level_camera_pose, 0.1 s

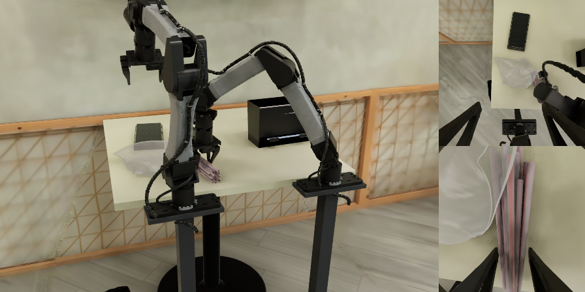R -56 588 1290, -5 99 10, 86 -1 52, 49. L -227 296 1271, -14 89 44, 95 -1 31, 93. Camera 613, 0 37 93, 100 0 0
R486647572495599510586499552049 L443574568486589544595499531093

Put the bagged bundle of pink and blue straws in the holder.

R485647573494599510586500550049
